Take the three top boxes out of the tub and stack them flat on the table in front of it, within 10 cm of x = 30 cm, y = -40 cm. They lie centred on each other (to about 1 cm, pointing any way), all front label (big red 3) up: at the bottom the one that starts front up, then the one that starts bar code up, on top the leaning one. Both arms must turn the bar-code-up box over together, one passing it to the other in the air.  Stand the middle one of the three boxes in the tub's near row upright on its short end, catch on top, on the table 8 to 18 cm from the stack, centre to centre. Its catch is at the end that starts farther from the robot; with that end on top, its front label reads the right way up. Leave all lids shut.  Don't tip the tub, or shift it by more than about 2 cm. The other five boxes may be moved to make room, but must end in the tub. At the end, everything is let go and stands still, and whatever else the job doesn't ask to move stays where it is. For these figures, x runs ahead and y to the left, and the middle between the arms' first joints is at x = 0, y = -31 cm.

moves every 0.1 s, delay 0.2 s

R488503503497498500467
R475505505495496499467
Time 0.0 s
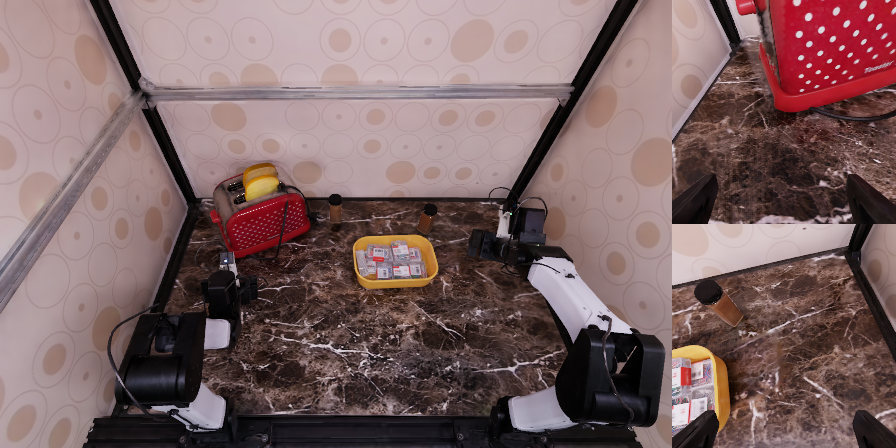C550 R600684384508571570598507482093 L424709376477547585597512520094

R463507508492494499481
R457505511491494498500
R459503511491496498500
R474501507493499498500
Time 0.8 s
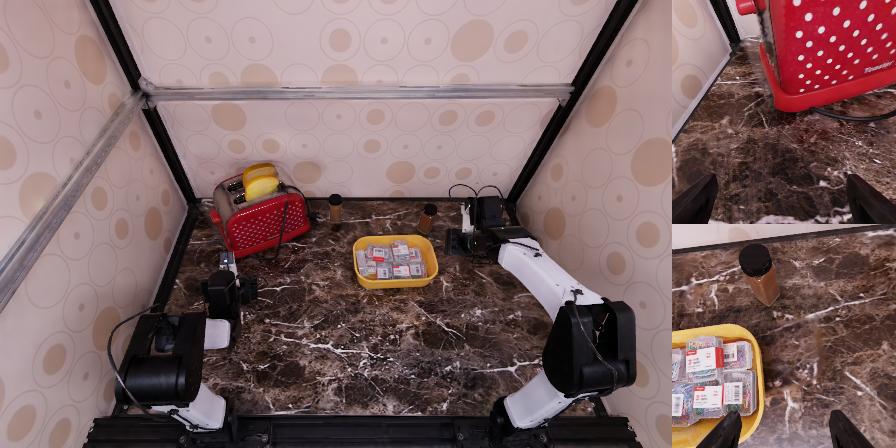C550 R581688388501581559600503494061 L424709376477547585597512520094

R472505504492498498500
R471505504491498497500
R464506507490497497500
R469506504492497498500
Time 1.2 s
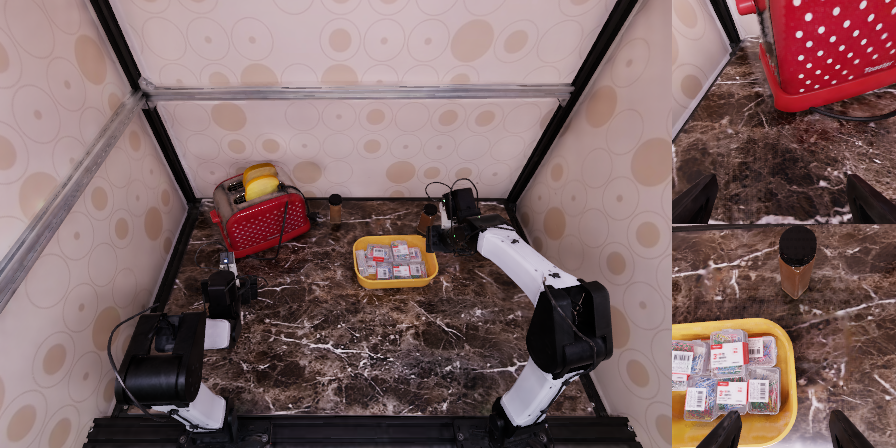C550 R569690391498585552600502500061 L424709376477547585597512520094

R471509501491497498500
R473510501490498497500
R470509505491497497500
R471510502492497497500
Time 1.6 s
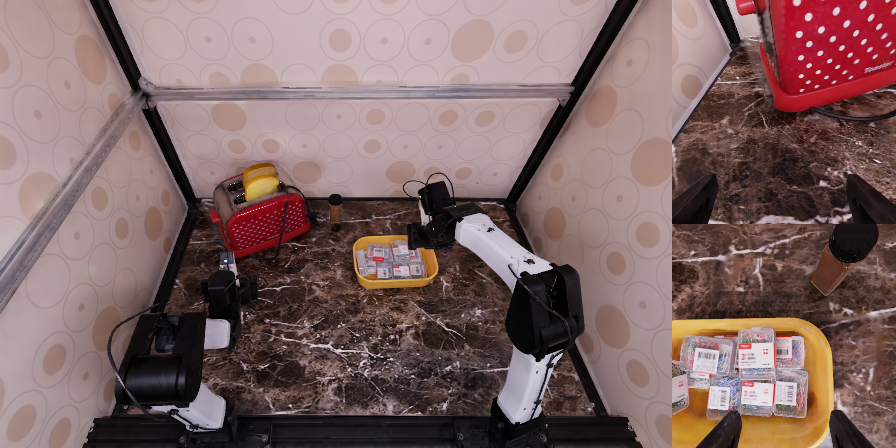C550 R558692393497589545600501506061 L424709376477547585597512520094

R483515496493498498500
R494516496495500498500
R498516497497501499500
R498517498497501499500
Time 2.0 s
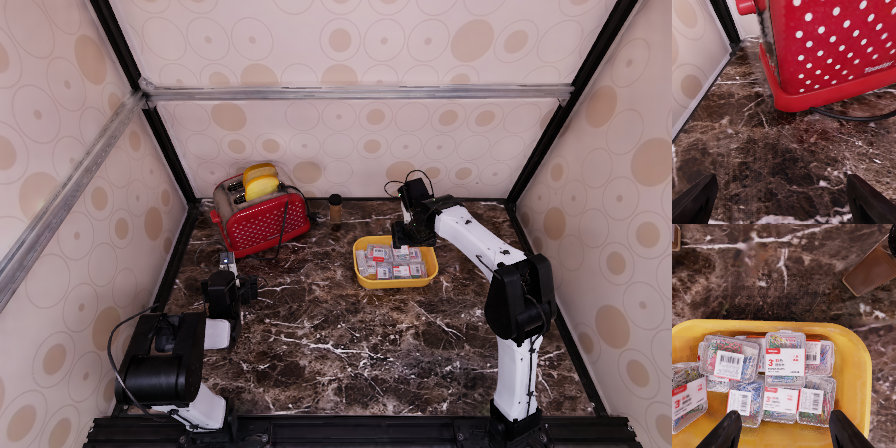C550 R549696395496592540599500510061 L424709376477547585597512520094

R498518498
R497517499
R496516499
R496514500
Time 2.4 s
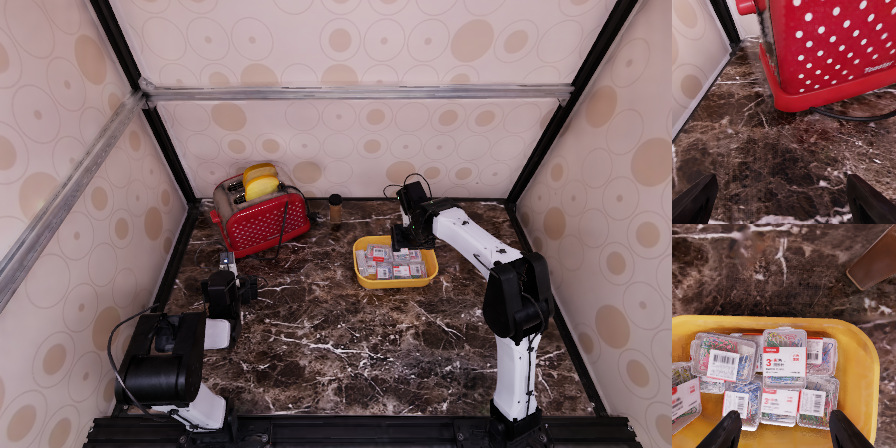C550 R550699395497592538600499510061 L424709376477547585597512520094

R495514500
R496512500
R496510500
R497507499
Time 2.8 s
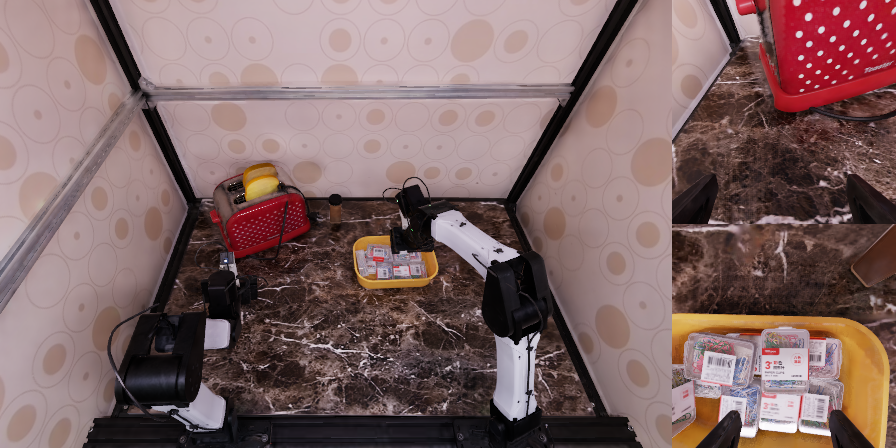C550 R549702395497593538600499510061 L424709376477547585597512520094

R497506499
R498506498
R498506498
R498506498
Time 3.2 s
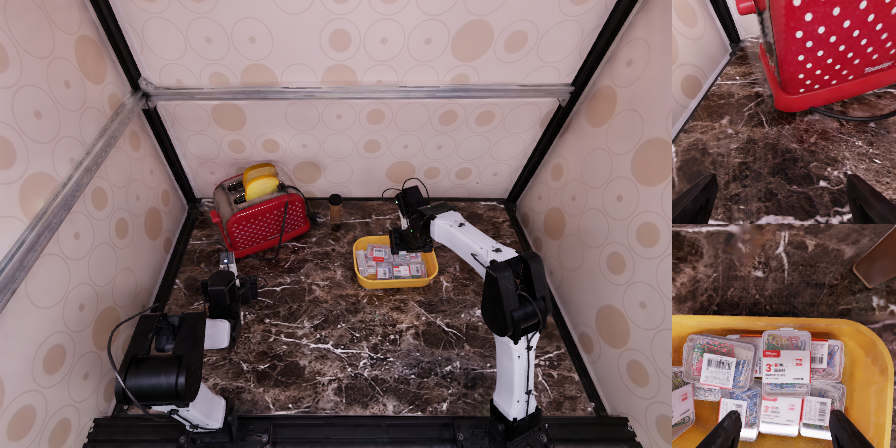C550 R549703395497592538600500510061 L424709376477547585597512520094

R499505499
R500502499
hold
hold
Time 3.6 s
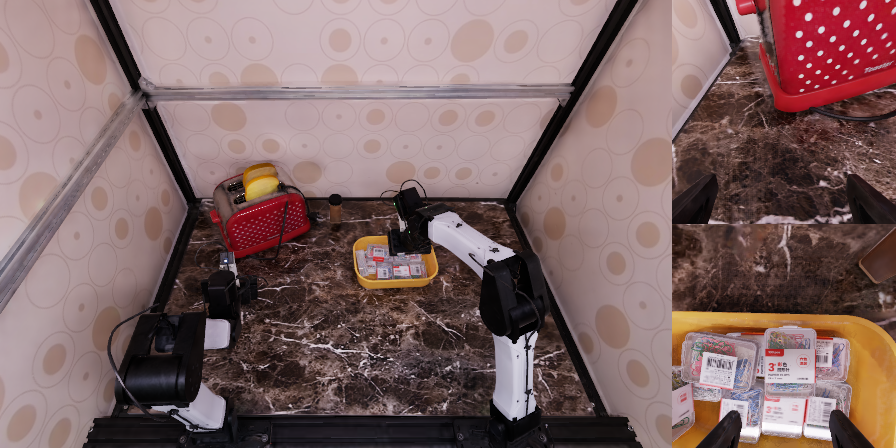C550 R548704395497593537600499510061 L424709376477547585597512520094

hold
R505509504
R507518508
R507518508
R505519508
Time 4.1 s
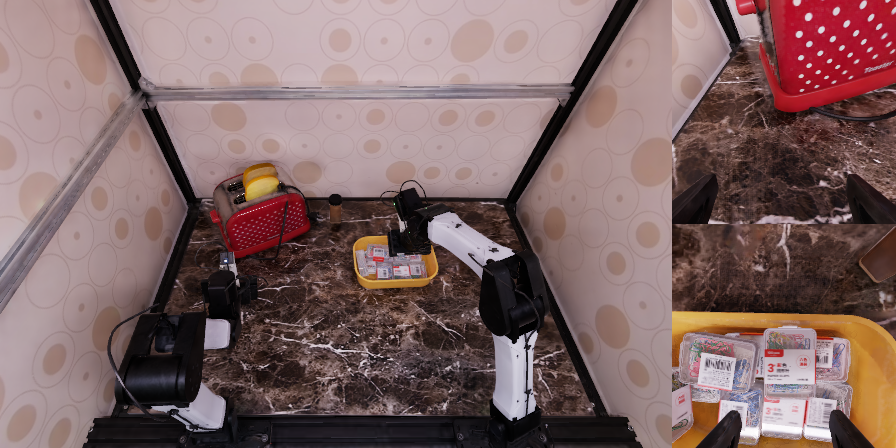C550 R548705395497593537600499509061 L424709376477547585597512520094

R505516507
R505514507
R505513506
R505511506
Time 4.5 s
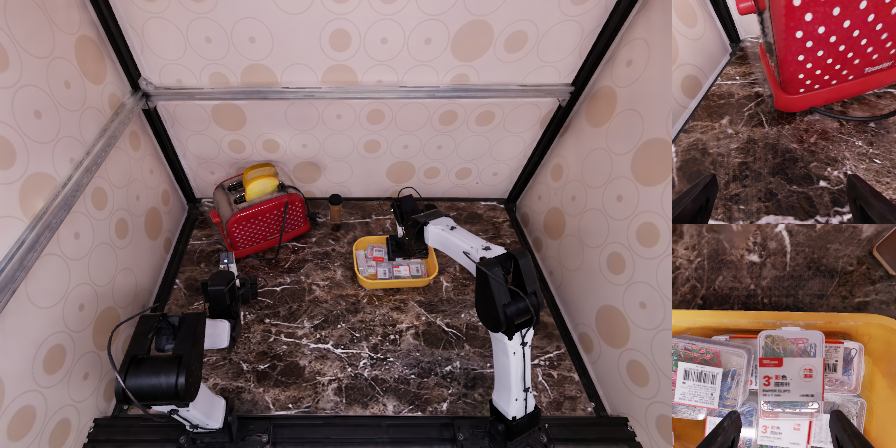C550 R548712395498593536600499509061 L424709376477547585597512520094

R505509505
R505509505
R505509505
R504510504
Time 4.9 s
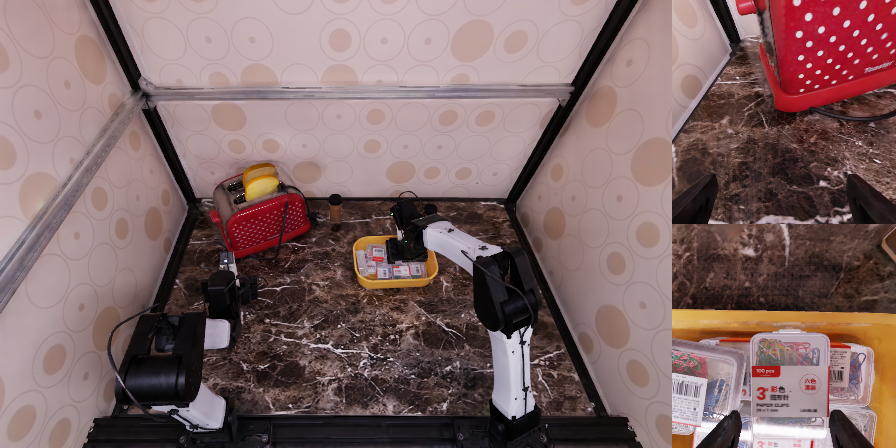C550 R548715395498593536600499509060 L424709376477547585597512520094

R504507504
R505504504
R504501504
R504500504
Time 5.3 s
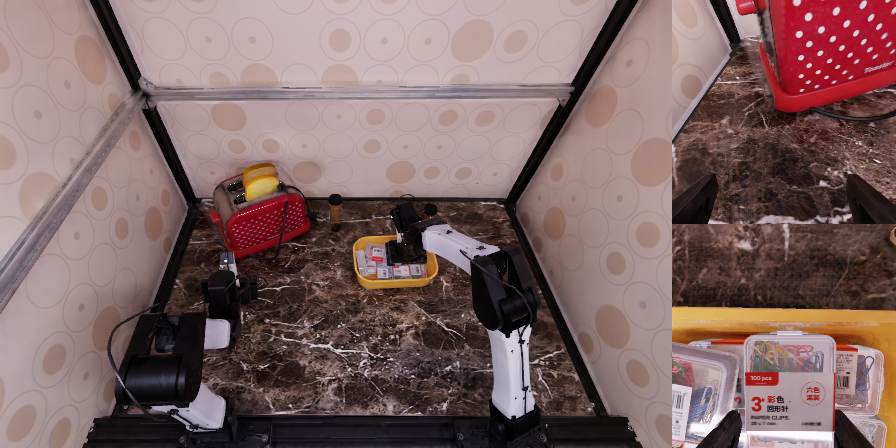C550 R548718396498593537600499509060 L424709376477547585597512520094

R504501503
R505501503
R504501503
R502500501
R500500500
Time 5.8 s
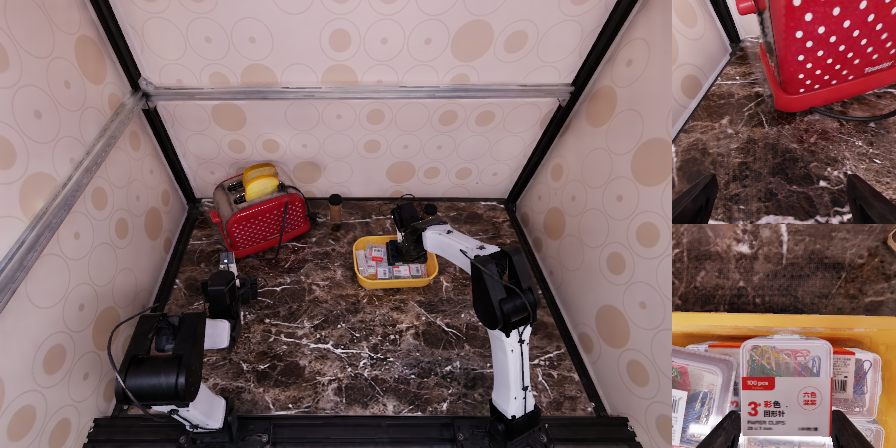C550 R549718396498593537600499509060 L424709376477547585597512520094

hold
hold
hold
hold
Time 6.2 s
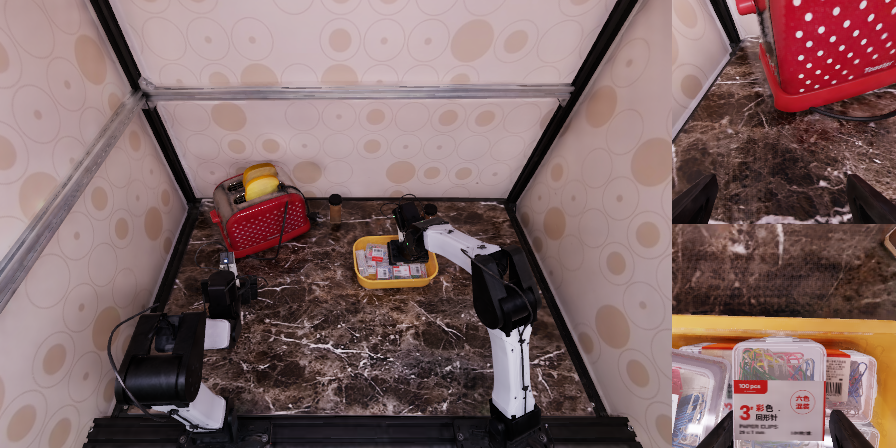C550 R550718397498593537600499510060 L424709376477547585597512520094

hold
R500499500500500500478
R499499500500499500478
R500499500500500500488
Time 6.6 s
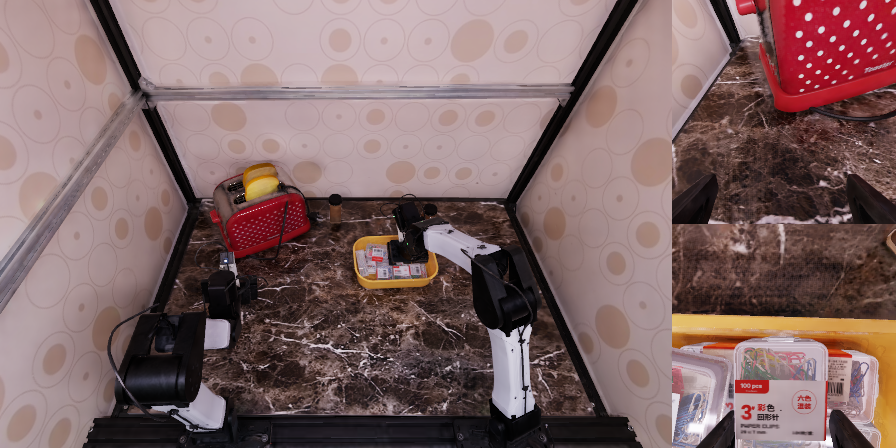C550 R550718397497593537599499510055 L424709376477547585597512520094

R500499500500500500490
R500499500500500500490
R500500500500500500490
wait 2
R499484498
R498468496
R496446491500499500490
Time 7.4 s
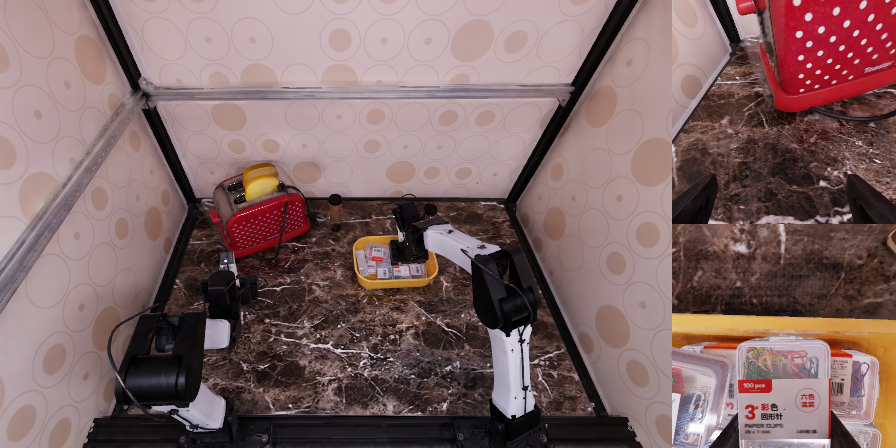C550 R550718396497593537599499510049 L424709376477547585597512520094

R494426488502498500490
R491430476503495501490
R487442464503492501490
R484461454502489500490
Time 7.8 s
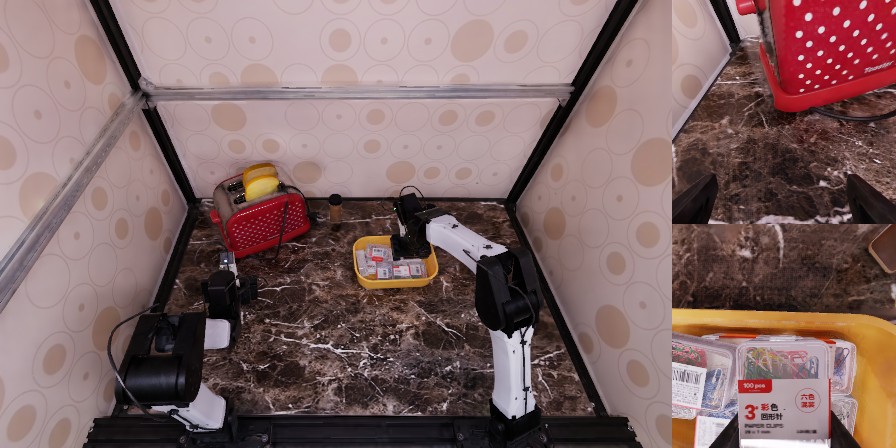C550 R550708395498594534599498510049 L424709376477547585597512520094

R488480463500492500490
R489490464500491500490
R488493464501490501490
R485491458502488501490
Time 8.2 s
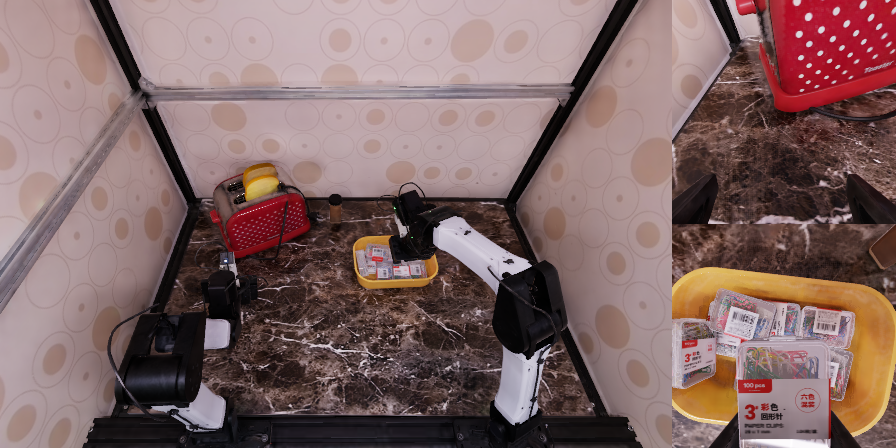C550 R546698384494594535598499519049 L424709376477547585597512520094

R483485470504490502490
R482484473506490503490
R483487471506490503490
R483491461504489503490
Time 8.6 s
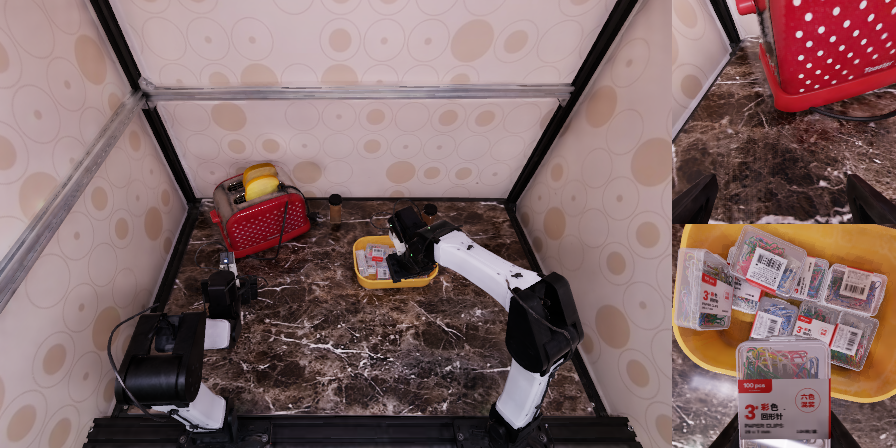C550 R543699371492595531596498529049 L424709376477547585597512520094

R485488471504491503490
R484487472505490503490
R484489470505490503490
R483492460504488503490
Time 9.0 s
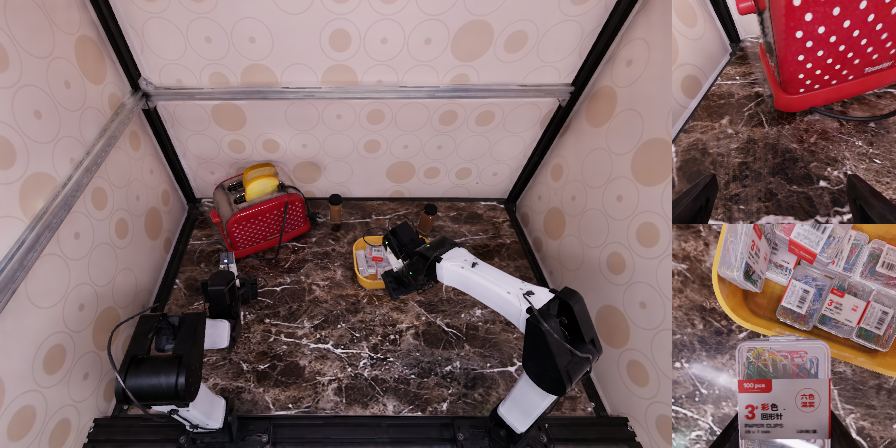C550 R539698360489595531592498539049 L424709376477547585597512520094

R486491470504491503490
R486495472504492503490
R486502472504492503490
R484508463503490503490
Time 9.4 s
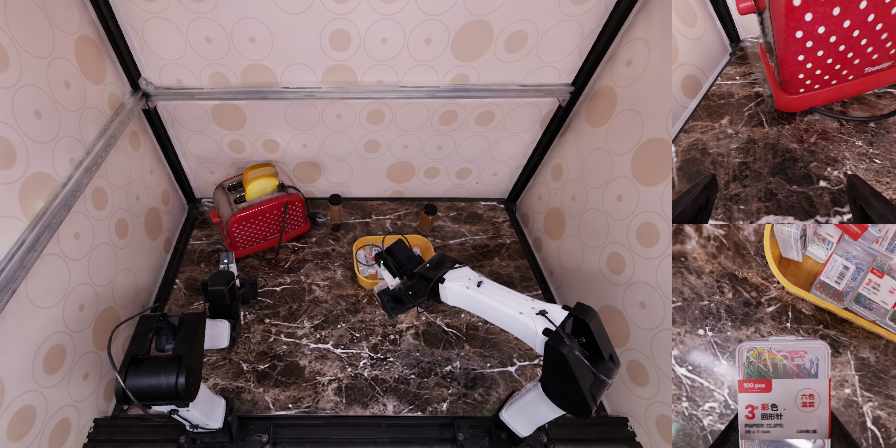C550 R536698349485594529587499549049 L424709376477547585597512520094

R488503474504493503490
R491509488505497504490
R492519498505500504490
R494530498504500504490
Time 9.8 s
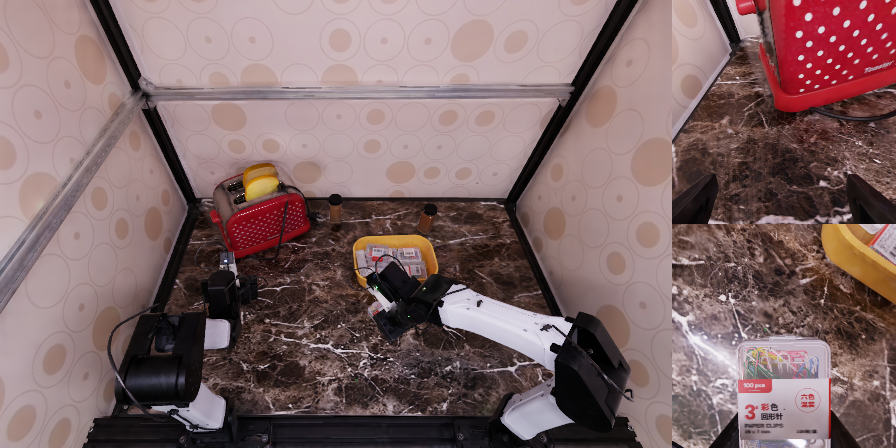C550 R533703338483595526581498559049 L424709376477547585597512520094

R493523499504500504490
R491521503504501504490
R490518506505501504490
R491519505504501504490
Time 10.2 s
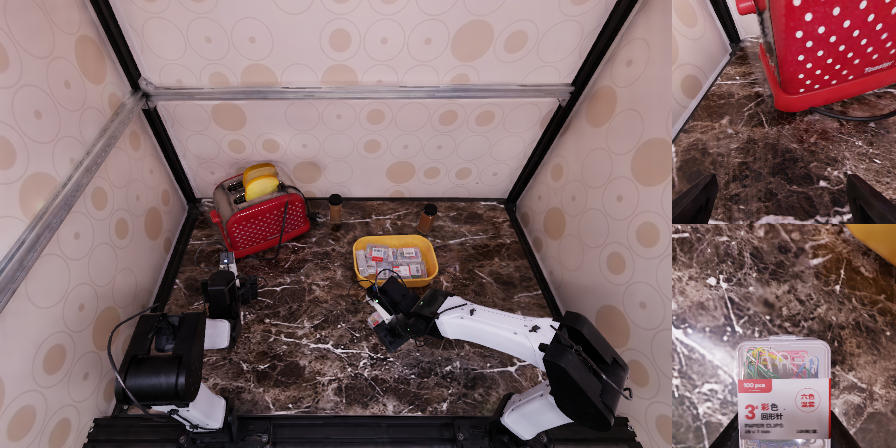C550 R533712336482595526580499560049 L424709376477547585597512520094

R493517504504501503490
R493513504504501503490
R493506504504501503490
R494505504503501503490
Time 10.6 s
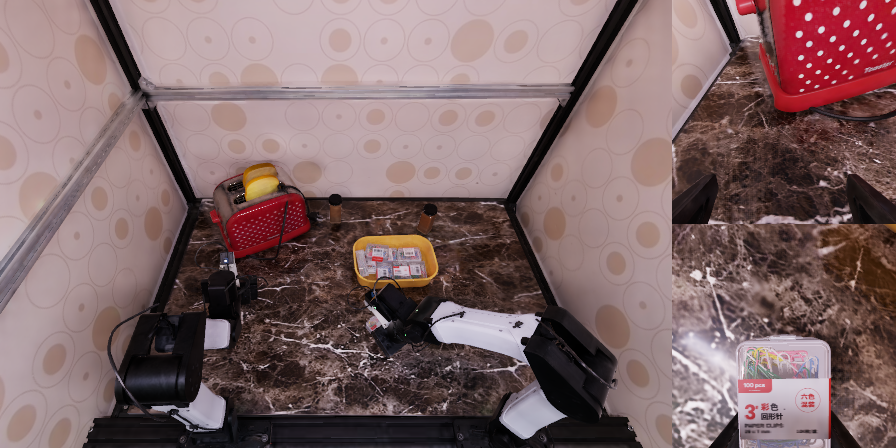C550 R532720336481594527580499560049 L424709376477547585597512520094

R495505503503501502490
R496507502503501502490
R498508501
R498508501
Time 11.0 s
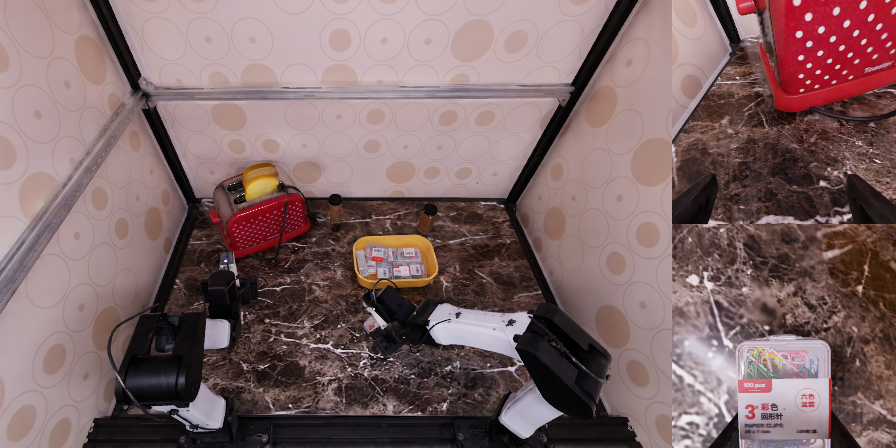C550 R531722337480594529580499560049 L424709376477547585597512520094

R497506502
R496503502
R497500502
R497499501
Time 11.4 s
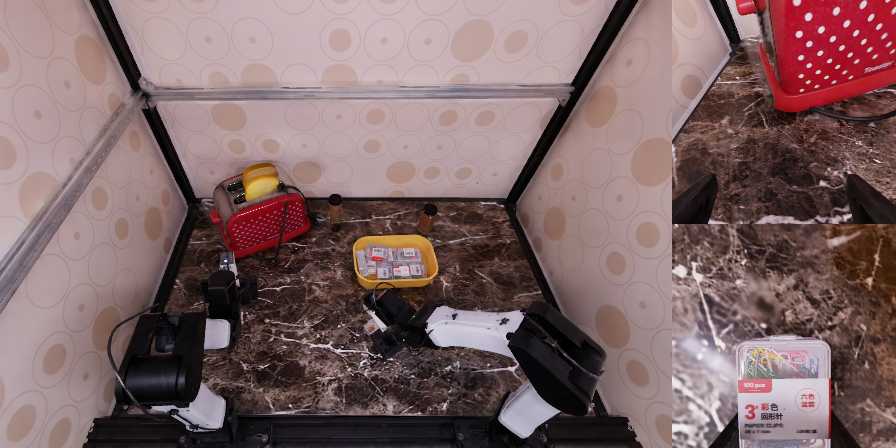C550 R532725336479594529580499560049 L424709376477547585597512520094

R498499501
hold
hold
hold
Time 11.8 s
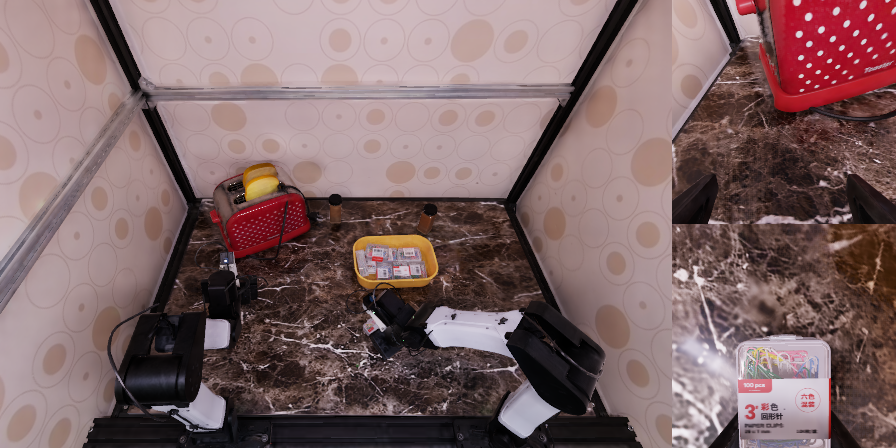C550 R531725337479593529580499560049 L424709376477547585597512520094

hold
R500497500500501500524
R500496500500501500524
R500482500500496501517
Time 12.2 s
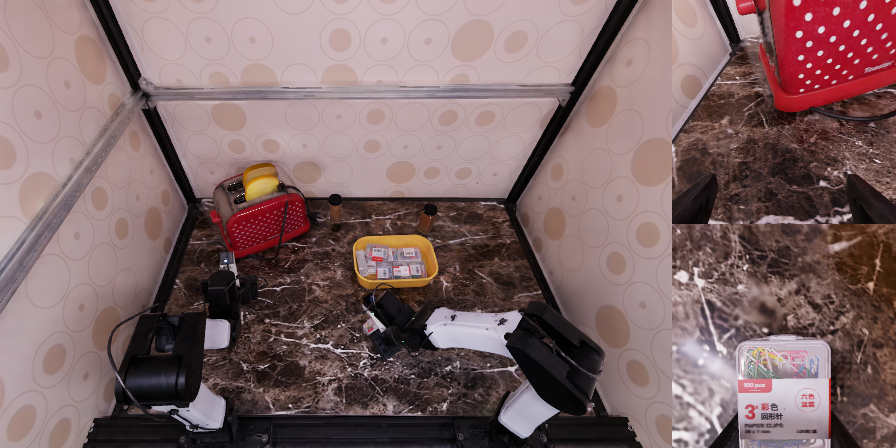C550 R531725337479593530580499560052 L424709376477547585597512520094

R499467500501492502500
R499446500501486503500
R497431500502481504500
R500432508501477503491
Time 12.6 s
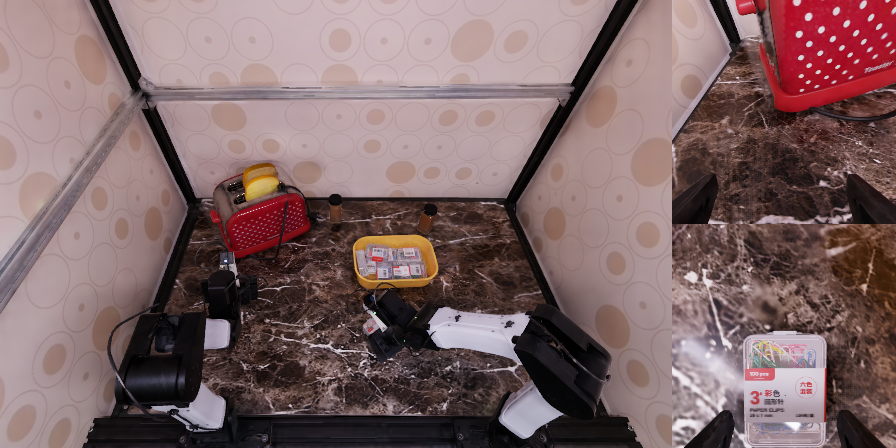C550 R531721337477592531579499562071 L424709376477547585597512520094

R505441514499474502491
R508466523498474500494
R507485527497475499500
R504500528496476499500
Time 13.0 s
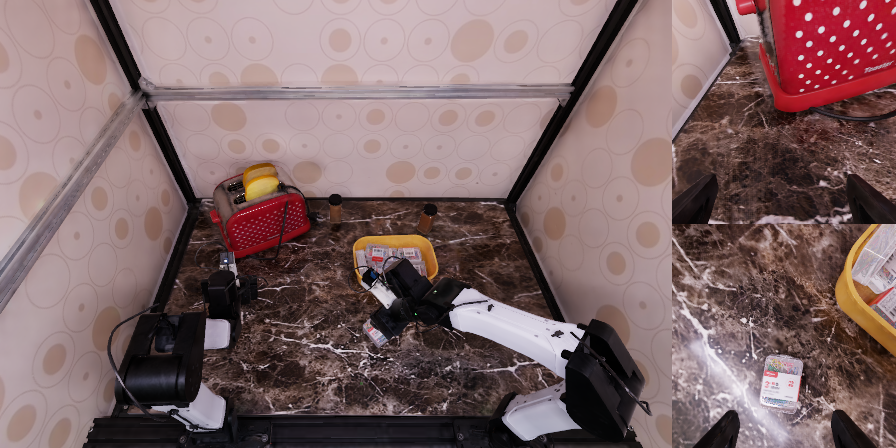C550 R529698344466588533567499574063 L424709376477547585597512520094

R501504531497477500500
R500501534498478503500
R498498537500478504500
R497497524499482504500
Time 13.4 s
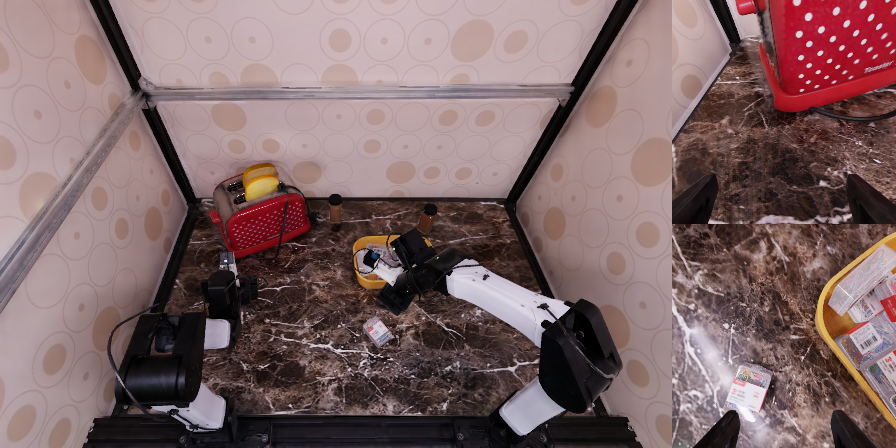C550 R532698357462589525554500584063 L424709376477547585597512520094

R497498523499483504500
R498499525499482504500
R500499535499482505500
R502501524498486504500
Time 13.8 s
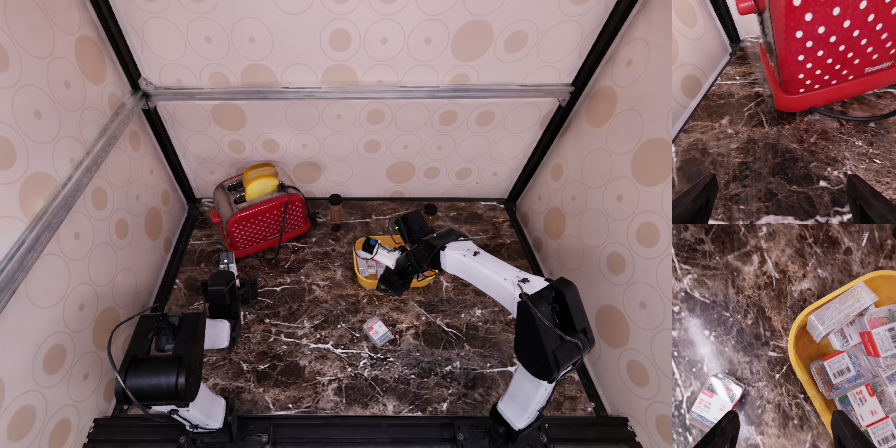C550 R532698368457588520541499591063 L424709376477547585597512520094

R501501522498485504500
R500500523497484504500
R499500534498482505500
R503502522497486504500
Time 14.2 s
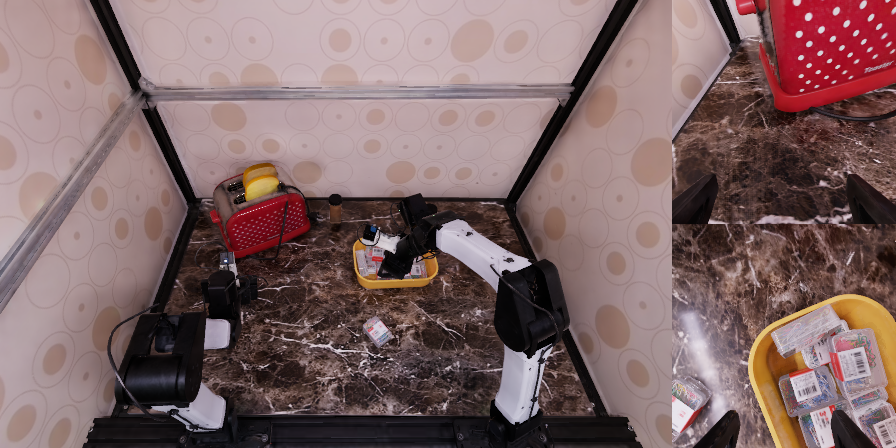C550 R532699380454587517531498595063 L424709376477547585597512520094

R505506517496486504500
R502506516495485504500
R499505523496485505500
R503508517495487504500
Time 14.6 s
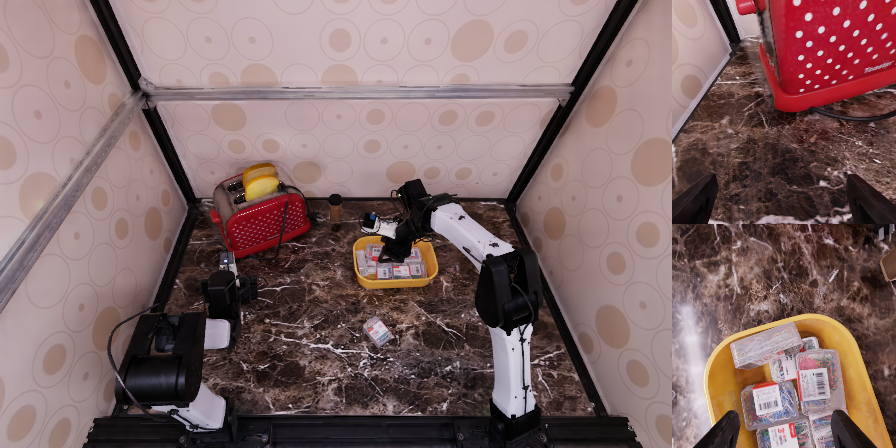C550 R533699391451586514522497598063 L424709376477547585597512520094

R505514502493490503500
R504516492493493503500
R502516489493494504500
R501516492494496504500
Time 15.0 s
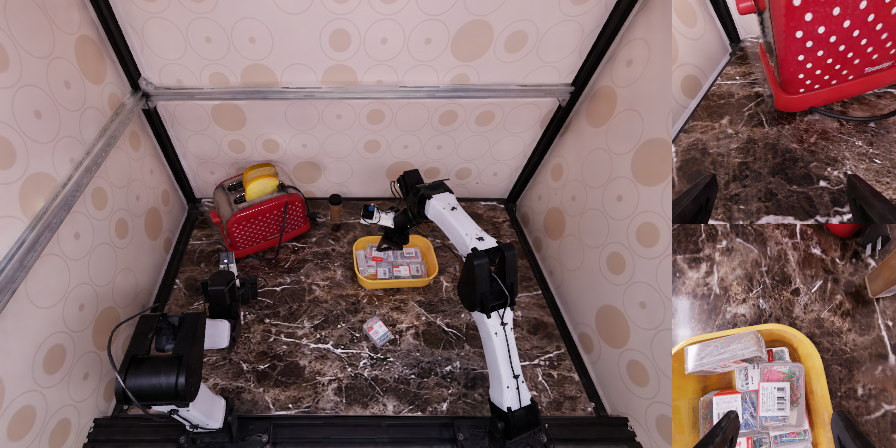C550 R532702402449585510511495599063 L424709376477547585597512520094

R501516494495497504500
R502517495495497504500
R502517496495497503500
R502516497496498504500
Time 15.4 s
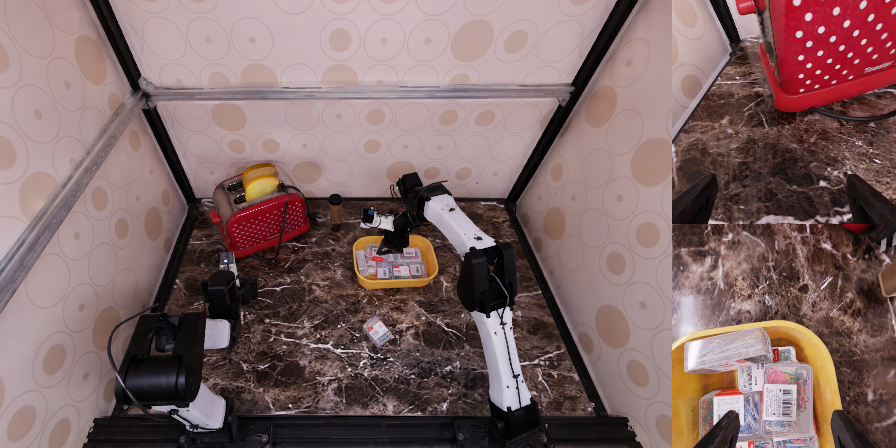C550 R532705400448585507508497600063 L424709376477547585597512520094

R502515497496498504500
R502512496496498504500
R502507497496498504500
R502506496496498504500
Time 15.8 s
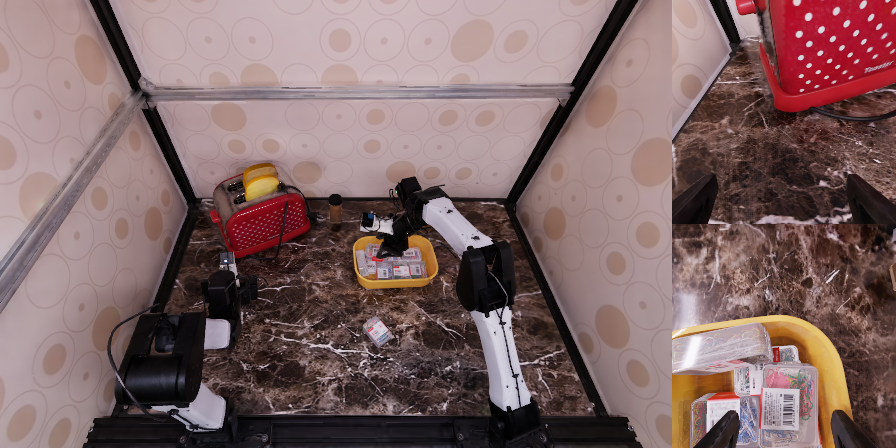C550 R532708401448585506508497600063 L424709376477547585597512520094

R502506495495498503500
R502506495495498503500
R502506495495498503500
R502504496496499503500
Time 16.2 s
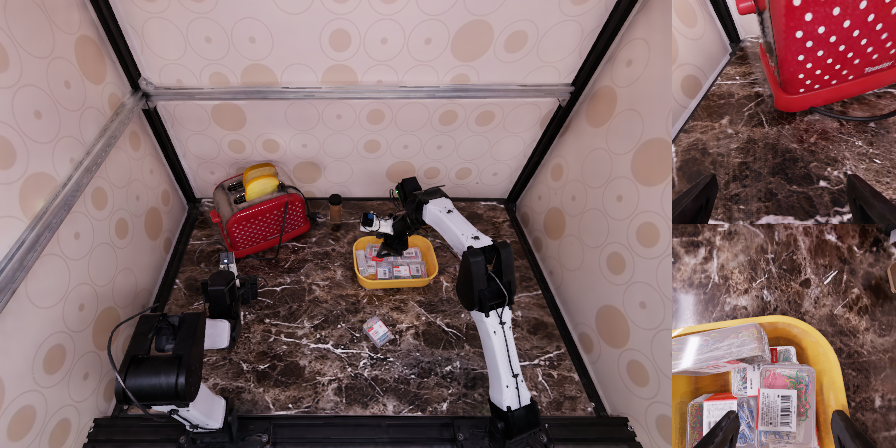C550 R532709401448585507507497600063 L424709376477547585597512520094

R501499497498499502500
R499497498
R498497498
R499498499
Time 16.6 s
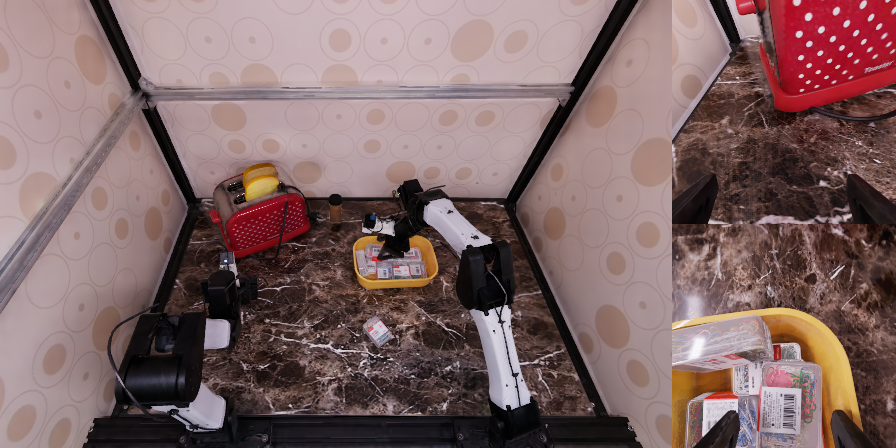C550 R533711400446584503507500600063 L424709376477547585597512520094

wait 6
R501505501500502500500
R502510502
R503514502500504500500
R503511504501504500500
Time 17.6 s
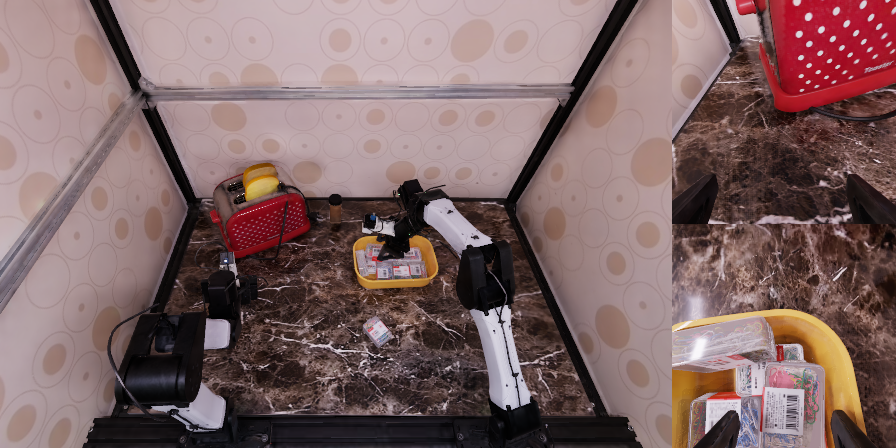C550 R533711400445584502506501600063 L424709376477547585597512520094

R503510504501504500500
R503509503500503499500
R503508504501503499500
R503509504
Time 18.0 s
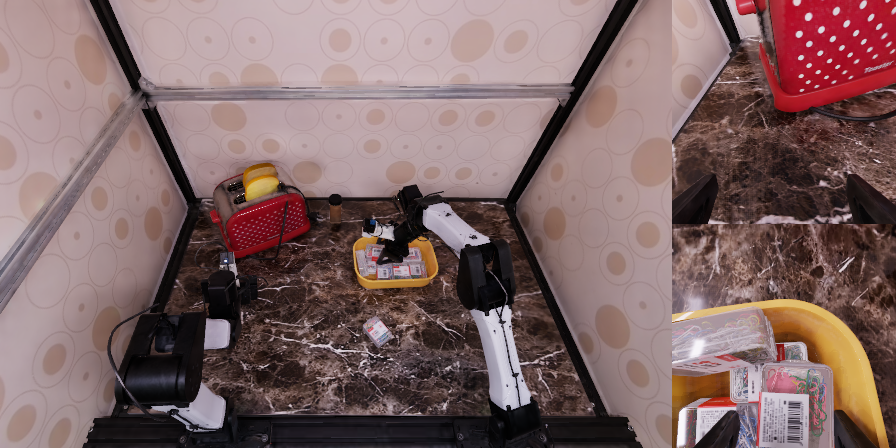C550 R533715399445583502507501600063 L424709376477547585597512520094

R504511502
R503508503
R503505503
R504504503
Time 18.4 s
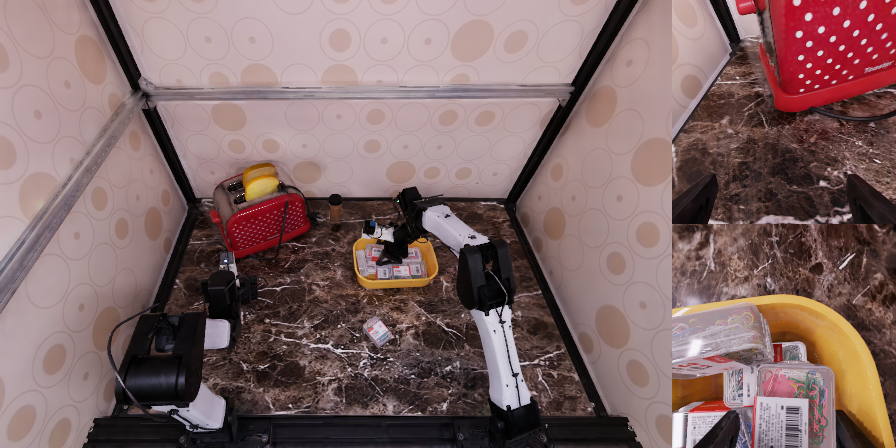C550 R533717400445583503507501600063 L424709376477547585597512520094

R504504502
R504504502
R504504501
R504504501
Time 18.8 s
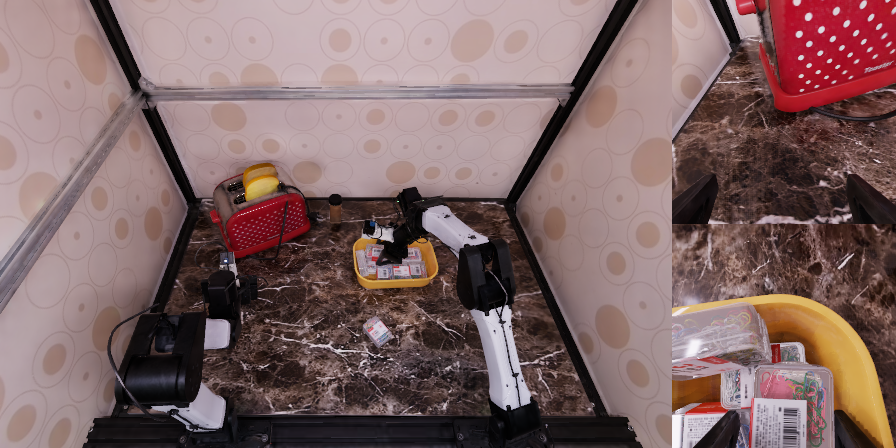C550 R533717400445583504507500600063 L424709376477547585597512520094

R503503501
R502500501
R502500501
hold
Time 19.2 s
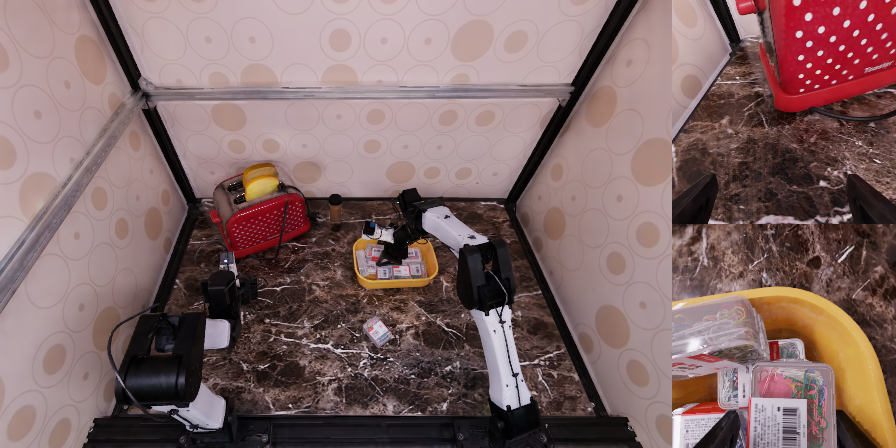C550 R533718400446584504509501600063 L424709376477547585597512520094

hold
hold
hold
hold
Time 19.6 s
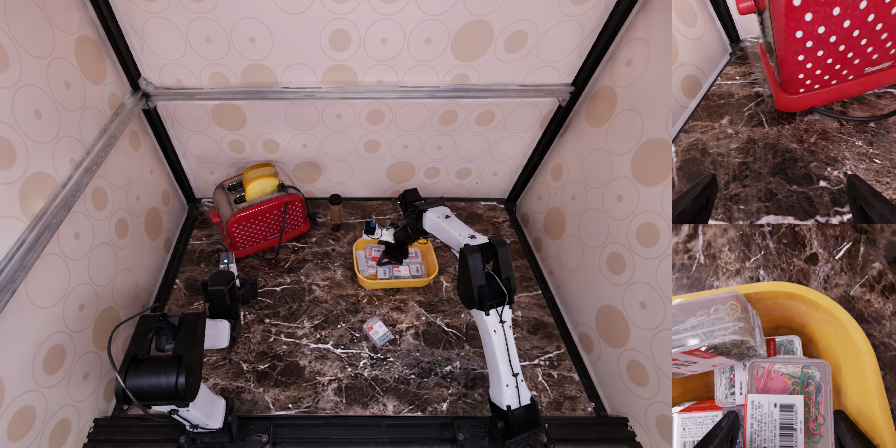C550 R534718400446584505510501600063 L424709376477547585597512520094

hold
R499499500500500501475
R499499500500500501475
R499499500500500501487
R499499500500500500490
R499499500500500500490
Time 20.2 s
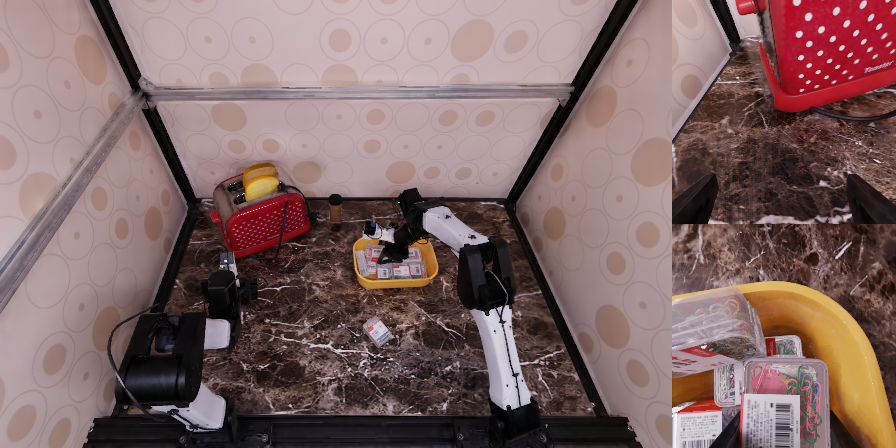C550 R534719400446584505510501600048 L424709376477547585597512520094

R499498500500500500490
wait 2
R502484499500500502490
R504469499500500504490
R503468500501500504490
R502454499500501507490
R500445496499502510490
R499440493497502511490
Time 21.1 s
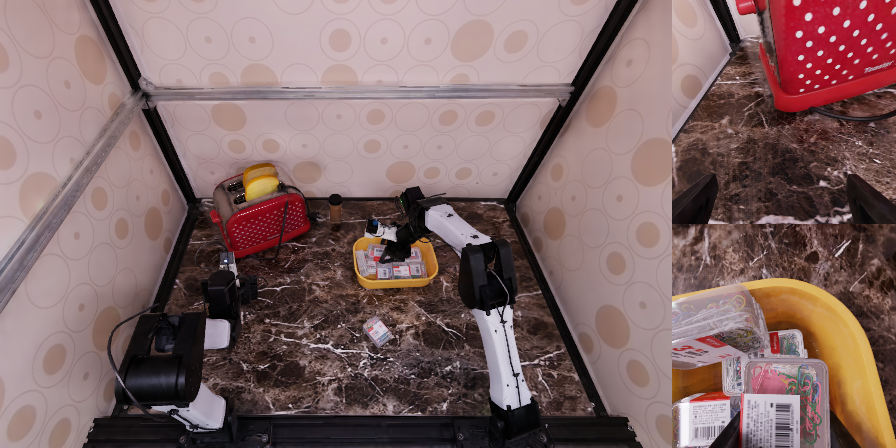C550 R535717400446584503511503599049 L424709376477547585597512520094

R497442487492506514490
R494448482487508516490
R491457476482510518490 L505497499501503499494
R489462475480511518490 L511494497502505498494
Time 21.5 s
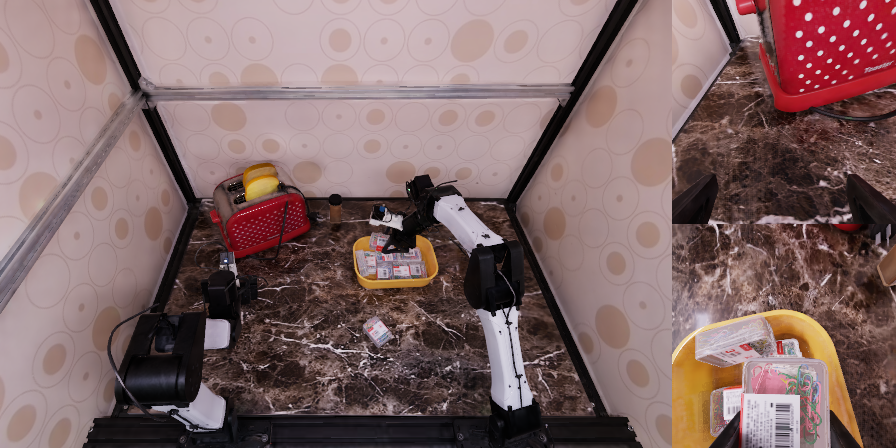C550 R536703399439579503515508599049 L424709376477547585597512520094

R488465475480512518490 L520488495504510496500
R488467475479512518490 L527483492506514494500
R488467477480512519490 L537479490507518492500
R488467480481512519490 L543478489507521491500
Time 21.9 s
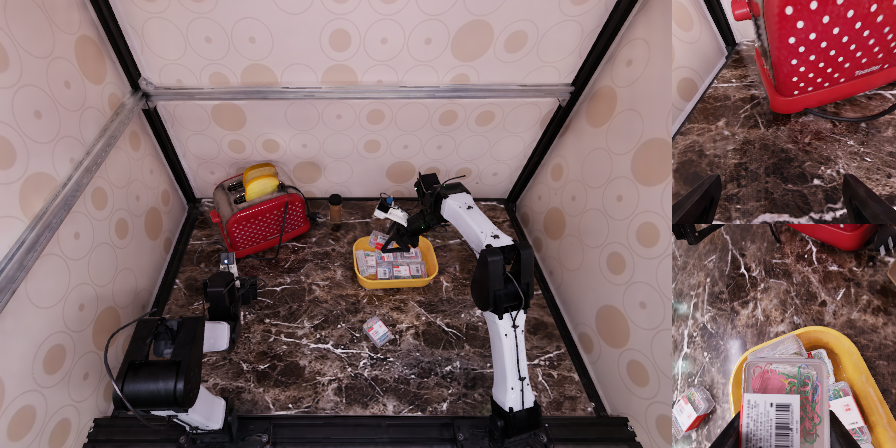C550 R534695392429570496524529593049 L426707376481546587598510516089

R490472487487509515490 L535485491505517492500
R490471489488509515490 L535486490504518492500
R490471488488509516490 L538486489504520491500
R492475489490507514490 L533488490503517492500
